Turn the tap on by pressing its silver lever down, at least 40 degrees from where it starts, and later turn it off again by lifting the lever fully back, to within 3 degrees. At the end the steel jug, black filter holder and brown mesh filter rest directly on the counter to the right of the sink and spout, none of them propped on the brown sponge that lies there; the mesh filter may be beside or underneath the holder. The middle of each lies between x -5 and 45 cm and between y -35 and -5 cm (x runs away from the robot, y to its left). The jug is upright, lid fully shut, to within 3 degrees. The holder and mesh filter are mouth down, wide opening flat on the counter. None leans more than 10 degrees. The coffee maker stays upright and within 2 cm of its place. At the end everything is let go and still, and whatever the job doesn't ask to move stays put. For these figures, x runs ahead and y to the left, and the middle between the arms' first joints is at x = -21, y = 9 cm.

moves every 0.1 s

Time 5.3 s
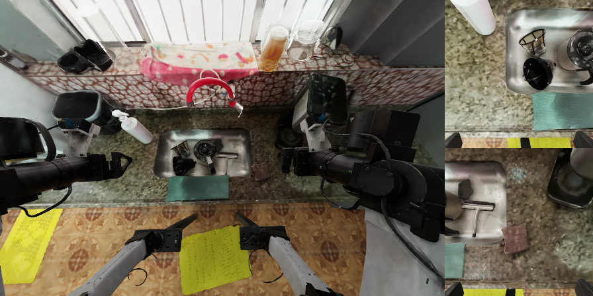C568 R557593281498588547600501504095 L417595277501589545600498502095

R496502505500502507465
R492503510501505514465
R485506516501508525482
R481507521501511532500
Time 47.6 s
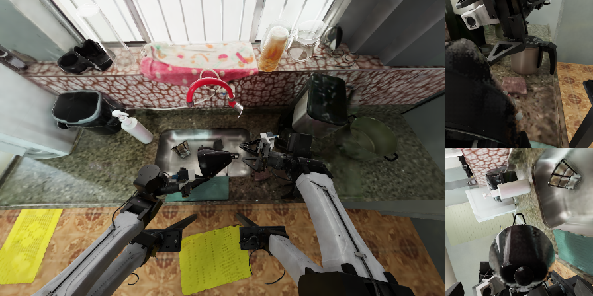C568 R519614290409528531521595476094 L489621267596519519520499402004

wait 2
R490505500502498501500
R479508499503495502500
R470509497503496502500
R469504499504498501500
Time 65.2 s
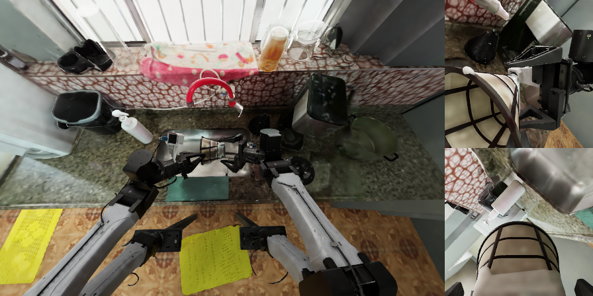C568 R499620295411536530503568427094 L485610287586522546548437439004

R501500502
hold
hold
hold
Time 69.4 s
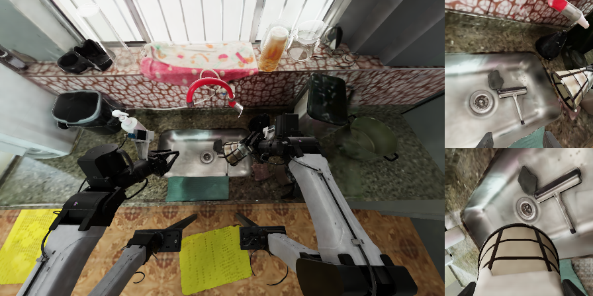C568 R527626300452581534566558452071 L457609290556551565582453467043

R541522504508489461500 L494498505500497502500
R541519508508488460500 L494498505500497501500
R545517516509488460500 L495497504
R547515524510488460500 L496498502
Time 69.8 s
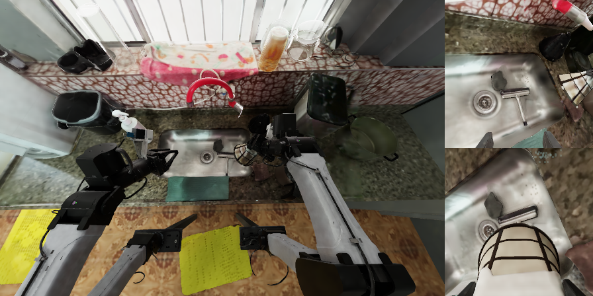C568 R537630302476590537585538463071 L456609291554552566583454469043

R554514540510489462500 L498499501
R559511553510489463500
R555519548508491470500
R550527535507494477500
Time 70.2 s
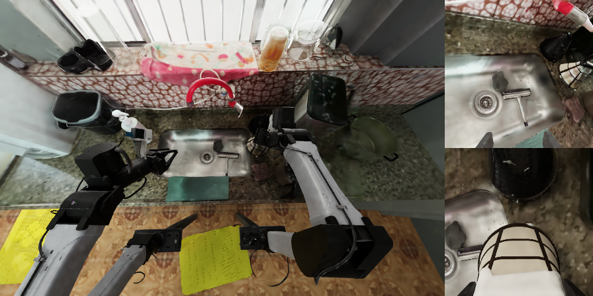C568 R553636317503589545596509475071 L455609291553552567583454469043

R534532517504496485500
R521536507502497491500
R511535502500498495500
R507531501500498497500
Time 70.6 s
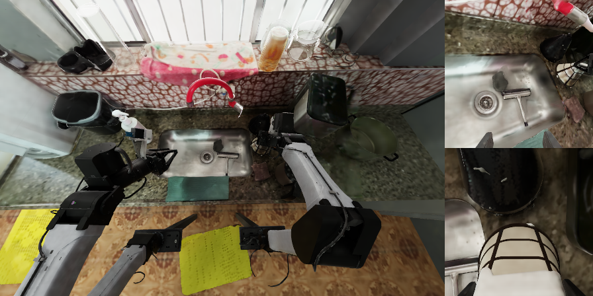C568 R558644320509587548598502478071 L455609291553552567583454469043

R506524501
R505520500
R504516498
R504514496
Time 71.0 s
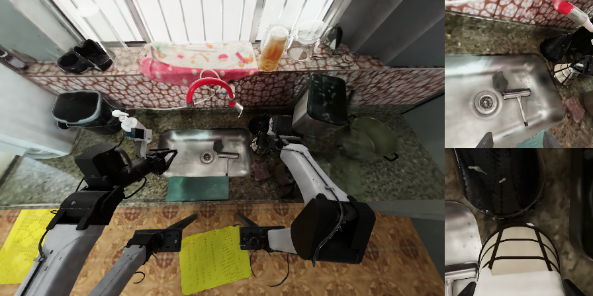C568 R559647321509586550598502479071 L455609291553552567583454469043

R504513495497500498500
R504513494497500498500
R503513493497500498500
R503511494497501499500
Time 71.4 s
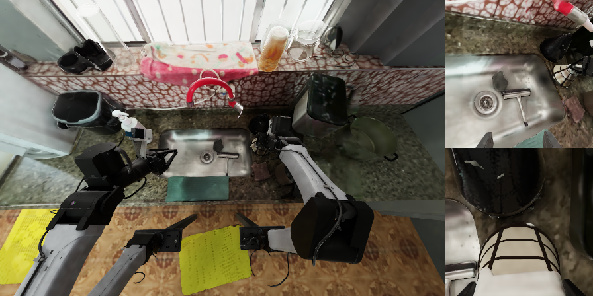C568 R559648321509586549598501479071 L455609291553552567583454469043

R503507496
R502502499
R501502498
R500502498
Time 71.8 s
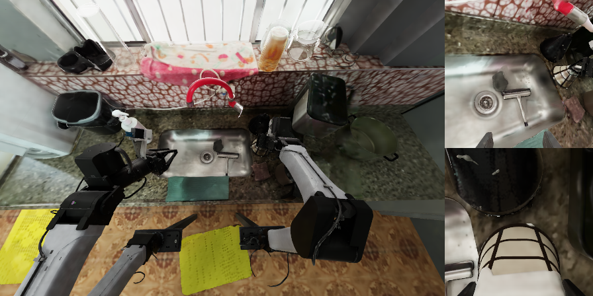C568 R560649320511587549598500478071 L455609291553552567583454469043

R500502498
R500502498
R500502498
R500502498
R500502498
R500502498
R500502498
R500502498
R500502498
R500502498
R499502498
R499502498
R499502498
R499502498
R500502499
R499502498499500500524
R499502499499500500524
R500500500500500500516
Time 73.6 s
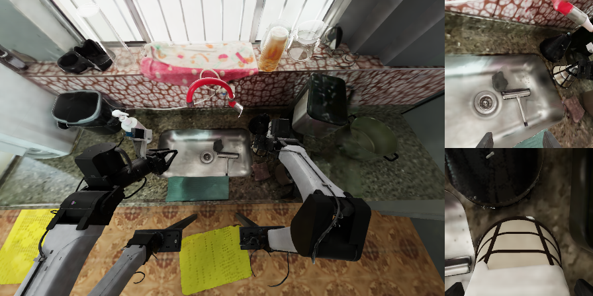C568 R560652318510589545598500478094 L455609291553552567583454469043

R500492506
R500489507504500499500
R500489507504500499500
R500489507504500500500
R500490507504500500500
R499474503504500500500
R498459497504500500500
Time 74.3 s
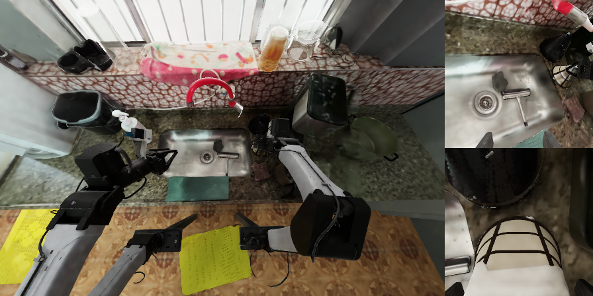C568 R560651319511588546598500478094 L455609291553552567583454469043

R495440484502499500500
R493430471501498500500
R489436453497496500500
R486448439493494501500
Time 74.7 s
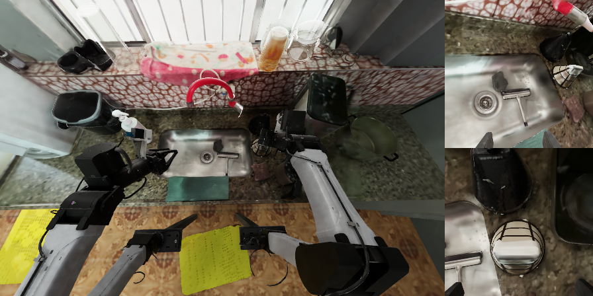C568 R559628313511585552598501478094 L455609291553552567583454469043

R482460430489491501500
R479464427488489501500
R479468431489489501500
R480470435489489501500
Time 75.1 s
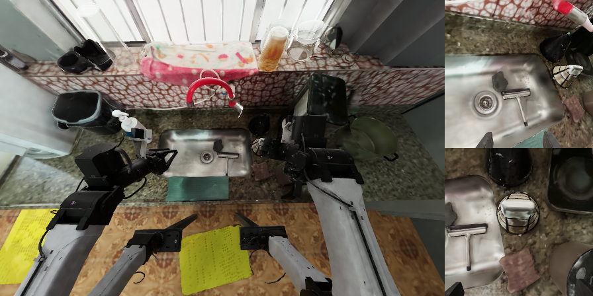C568 R556615296509587549599499484094 L455609291553552567583454469043

R483478446490490501500
R486484455490491501500
R489495469491493501500
R492501480493495501500
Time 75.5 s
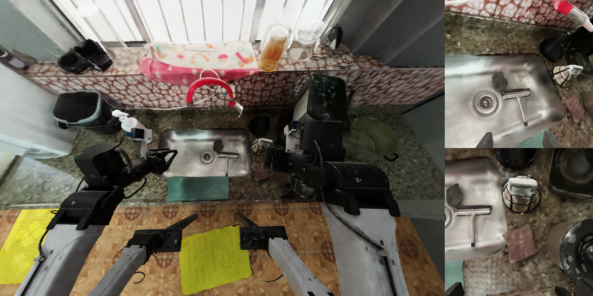C568 R552607284506590544599499489094 L455609291553552567583454469043

R494504487495496501500
R495503491497496501500
R495502493498496501500
R495502494498496501500
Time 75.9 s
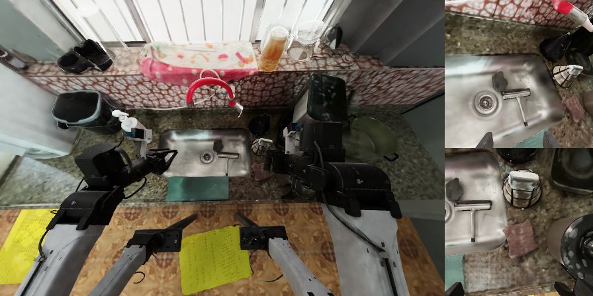C568 R552607282505590543600499490094 L455609291553552567583454469043

R496502495498497501500
R497502497
R498502498
R499501499
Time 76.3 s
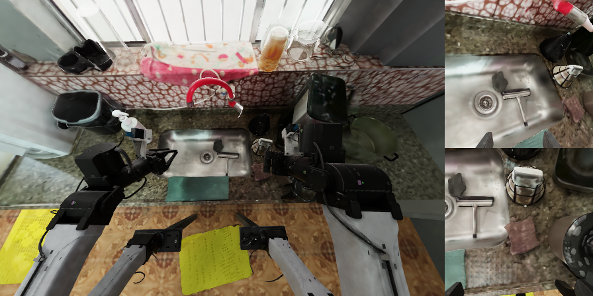C568 R551607281503591541600500493094 L455609291553552567583454469043

hold
hold
hold
hold
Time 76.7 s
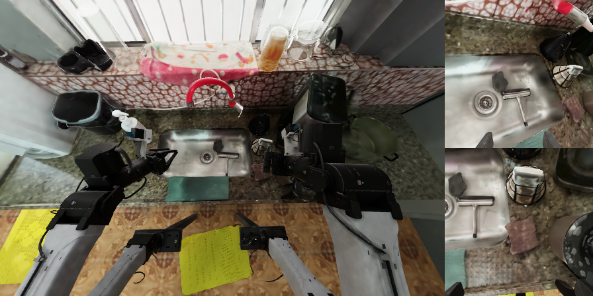C568 R551607281503591541600500493094 L455609291553552567583454469043

hold
hold
hold
hold
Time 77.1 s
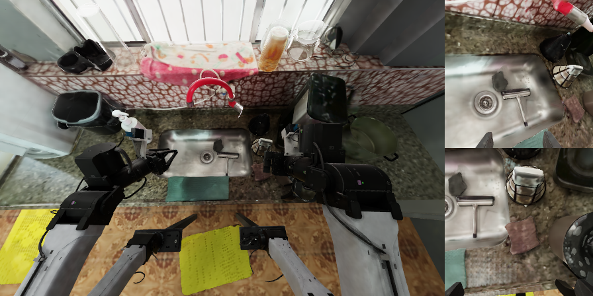C568 R551607281503591541600500493094 L455609291553552567583454469043

hold
hold
hold
hold
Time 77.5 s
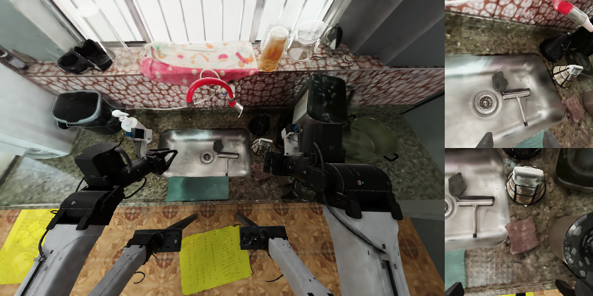C568 R551607281503591541600500493094 L455609291553552567583454469043

done
